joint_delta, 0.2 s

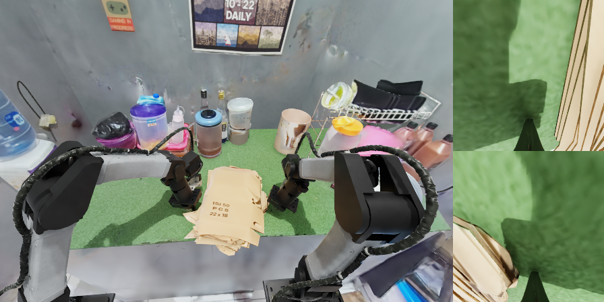R joints -5 94 48 -43 -14 27, 258 -293 14, 3 24 -97, -53 -82 -22, 0. L joints -41 121 83 -48 16 -24, 272 8 14, -13 -25 -96, -30 -91 28, 0. Camera -83 -65 637, 73 -8 -67, -8 -100 4

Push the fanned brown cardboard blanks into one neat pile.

R527520526530502526500 L463518523516498400501
